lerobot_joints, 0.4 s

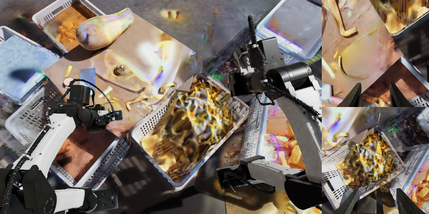R joints 6 72 84 -74 2 4, 279 -285 632, 46 2 -89, 3 -100 -1, 54. L joints -12 88 59 -47 12 80, 298 212 454, 20 -25 -95, -98 3 -21, 43. Camera -11 2 1227, 39 -3 -92, -16 -99 -3
{"right_j1.pos": 6.0, "right_j2.pos": 72.4, "right_j3.pos": 84.0, "right_j4.pos": -74.2, "right_j5.pos": 1.5, "right_j6.pos": 4.0, "right_grip.pos": 58, "left_j1.pos": -12.0, "left_j2.pos": 87.8, "left_j3.pos": 58.6, "left_j4.pos": -46.5, "left_j5.pos": 11.8, "left_j6.pos": 80.1, "left_grip.pos": 45}

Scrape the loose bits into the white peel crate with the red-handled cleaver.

{"right_j1.pos": 5.9, "right_j2.pos": 72.7, "right_j3.pos": 84.1, "right_j4.pos": -74.1, "right_j5.pos": 1.3, "right_j6.pos": 3.9, "right_grip.pos": 58, "left_j1.pos": -4.9, "left_j2.pos": 87.4, "left_j3.pos": 56.0, "left_j4.pos": -38.7, "left_j5.pos": 14.2, "left_j6.pos": 63.6, "left_grip.pos": 46}
